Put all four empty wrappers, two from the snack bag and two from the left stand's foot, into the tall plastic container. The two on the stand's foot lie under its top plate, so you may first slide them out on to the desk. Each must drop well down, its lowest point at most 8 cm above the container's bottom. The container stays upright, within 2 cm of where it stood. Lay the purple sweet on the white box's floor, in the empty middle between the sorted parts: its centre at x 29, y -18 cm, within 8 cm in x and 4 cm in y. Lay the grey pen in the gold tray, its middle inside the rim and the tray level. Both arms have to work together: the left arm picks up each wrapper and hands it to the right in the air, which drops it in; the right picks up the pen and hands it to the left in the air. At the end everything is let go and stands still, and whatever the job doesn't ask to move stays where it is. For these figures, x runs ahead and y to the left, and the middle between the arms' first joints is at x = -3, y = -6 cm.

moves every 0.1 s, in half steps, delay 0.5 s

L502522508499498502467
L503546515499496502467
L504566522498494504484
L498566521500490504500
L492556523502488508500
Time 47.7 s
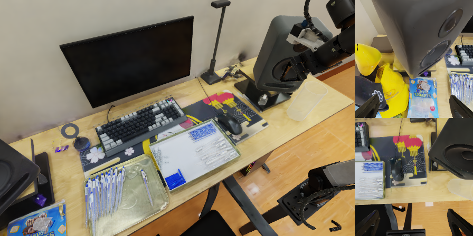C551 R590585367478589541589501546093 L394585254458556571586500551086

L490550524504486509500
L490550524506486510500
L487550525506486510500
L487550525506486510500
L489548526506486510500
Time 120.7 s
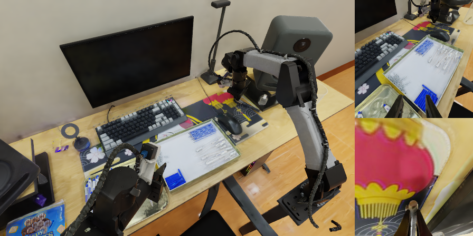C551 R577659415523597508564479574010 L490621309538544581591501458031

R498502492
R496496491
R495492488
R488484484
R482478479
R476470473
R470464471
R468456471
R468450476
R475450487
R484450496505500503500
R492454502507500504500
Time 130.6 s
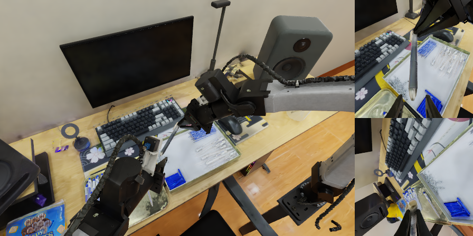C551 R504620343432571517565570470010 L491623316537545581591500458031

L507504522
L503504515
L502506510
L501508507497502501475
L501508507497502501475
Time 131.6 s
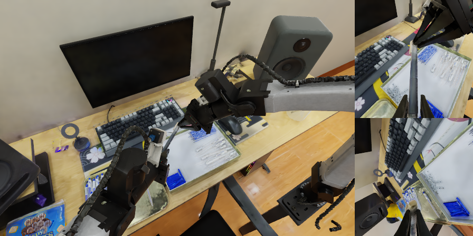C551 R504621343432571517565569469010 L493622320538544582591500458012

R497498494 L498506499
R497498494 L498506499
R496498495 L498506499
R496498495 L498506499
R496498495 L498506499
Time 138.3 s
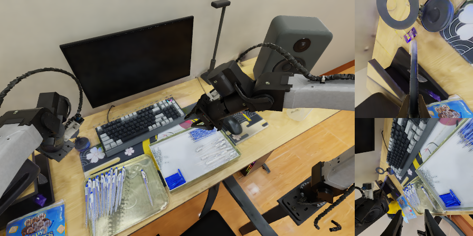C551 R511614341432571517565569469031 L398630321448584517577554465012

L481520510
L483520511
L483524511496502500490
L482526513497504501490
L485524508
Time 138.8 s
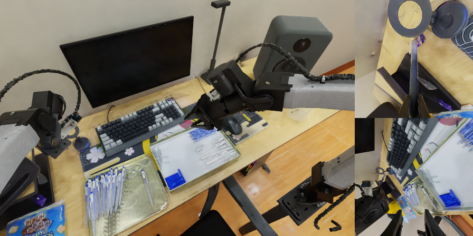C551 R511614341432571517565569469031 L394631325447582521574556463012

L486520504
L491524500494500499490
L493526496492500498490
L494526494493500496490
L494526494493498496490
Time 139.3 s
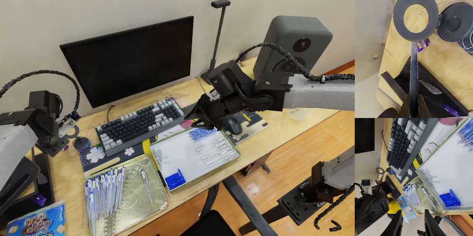C551 R511614341432571517565569469031 L392631327447581524572558462012

L496522495495498497490
L497516496
L501504498
hold
L500494500
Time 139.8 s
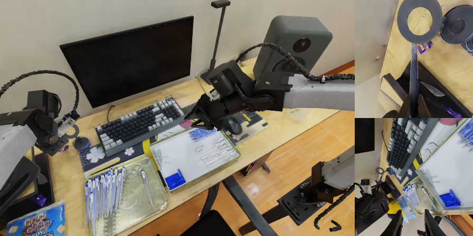C551 R511614341432571517565569469031 L391632328447582523572558462012

L500494500
L500496500
hold
hold
L494498506498500499490
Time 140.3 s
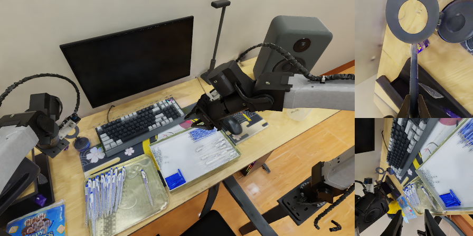C551 R511614341432571517565569469031 L391634327448583521573556460012

L489500512496500498490
L484504517493500496490
L485514510488502496490
L492528498487502495490
L498534490484504496490
L503534490486504497490
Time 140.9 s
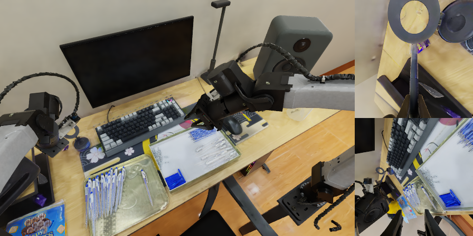C551 R511614341432571517565569469031 L390633329448582522573556461012

L503532495488504498490
L503524495492504498490
L502516496494504499490
L501510498
L499510497
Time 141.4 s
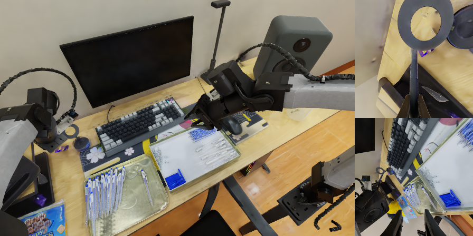C551 R511614341432571517565569469031 L388635330449584519574553460012

L499510497
L499510497
L505510491
L510510485
L516508479497504501490
L522502476
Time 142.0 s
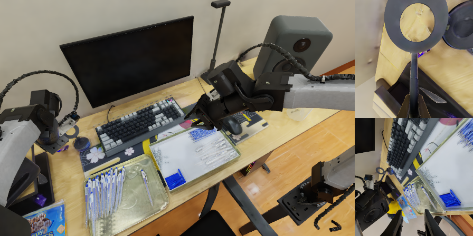C551 R511614341432571517565569469031 L388637330450585517574552458012

L526500473496506498490
L528498469495506497490
L530498466495506497490
L532498465493508496490
L534498466493508496490
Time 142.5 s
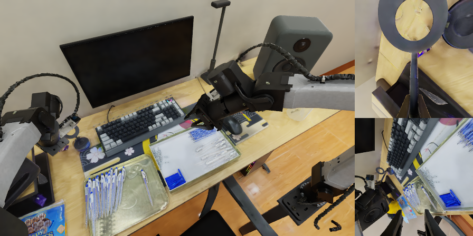C551 R511614341432571517565569469031 L388638329449584519573554459012

L533498468495506497490
L534496466495506497490
L532496465493506496490
L532496465493506496490
L532498465496504495490
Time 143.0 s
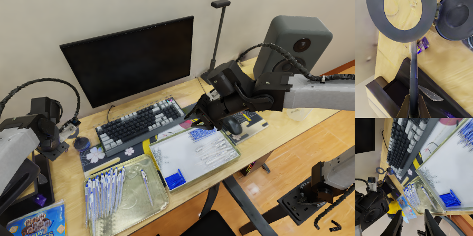C551 R511614341432571517565569469031 L390638325448584519573554458012

L532494465496504495490
L531492467496504495490
L527476476499504497490
L522462480504502497490
L519462485
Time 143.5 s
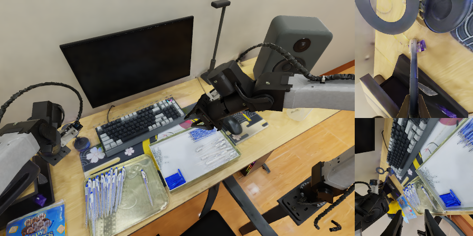C551 R511614341432571517565569469031 L393638322448583519572555457012

L516466488
L513470493507502499490
L512472495506502501490
L511470497506500501490
L509468500508500502490
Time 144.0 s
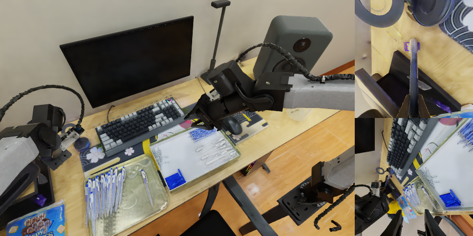C551 R511614341432571517565569469031 L395638318450585519572552455012

L509472500506500501490
L505480498
L501494498
L499506497
L499508497
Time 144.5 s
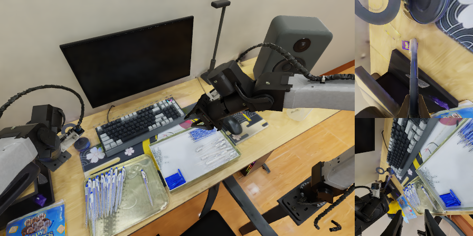C551 R511614341432571517565569469031 L397635318450585520572553455012

L499506497
L499506497
L498506499
L498506499
L498506499
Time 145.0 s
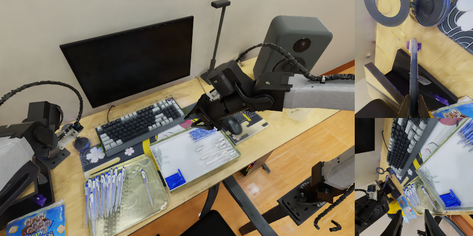C551 R511614341432571517565569469031 L397633318450584522572554456012

L498506499
L497504501
L497504501
hold
L521494495510492503490
L543484491518484505490
L560474485526478507490
L566448492538474509490
L550440488544468510490
L534446482546464511490
L523464469544464512490
L514476460542464511490
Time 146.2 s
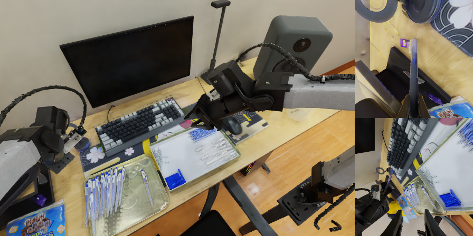C551 R511614341432571517565569469031 L403637314449584519573554459012

L503486452544464512490
L496488452546464511490
L494490452548466512490
L491490452548468512490
L491492452548468512490
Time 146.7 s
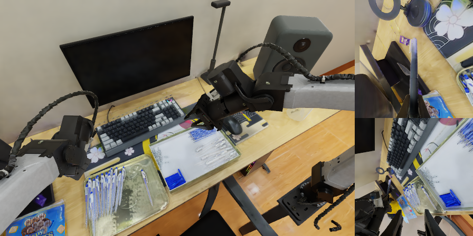C551 R511614341432571517565569469031 L413633308440576525574564482012

L490494454548468512490
L484496462546470511490
L476498464544472510490
L463502476540474510490
L456502485536478508490
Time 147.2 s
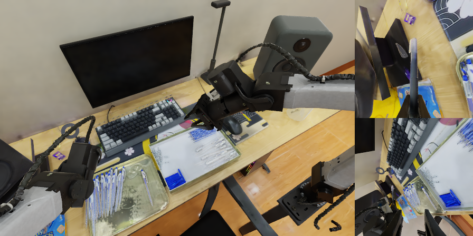C551 R511614341432571517565569469031 L414638293431568526571570507012

L464494499530484507490
L461492504526486507490
L464492508521490507490
L463496505517490507490
L465500502512492507490
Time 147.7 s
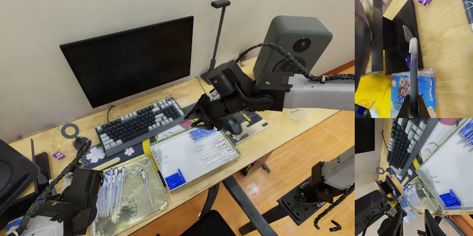C551 R511614341432571517565569469032 L411644284424560527565570529012

L473498504511496506490
L476502503506496506490
L477504501504496505490
L478504502504496505490
L478508499503498506490
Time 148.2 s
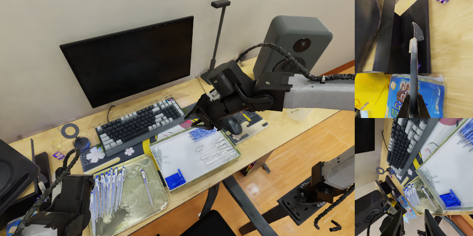C551 R511614341432571517565569469031 L404645283422556527562567541012

L482508500
L486504501
L489500503
L492498502
L491500500
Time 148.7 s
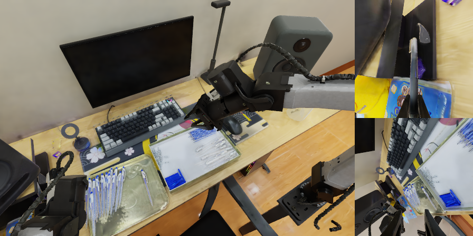C551 R511614341432571517565569469031 L402646283421554528561566544012

L492500498
L492500498
L495500497
hold
hold
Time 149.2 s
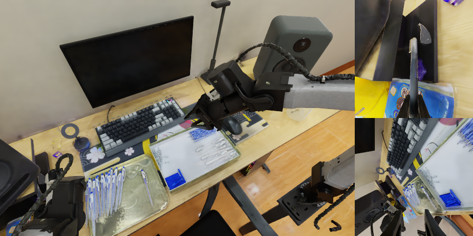C551 R511614341432571517565569469032 L401647284420553529560566545012

hold
hold
L493502510
L488504518
L488510518498500499490
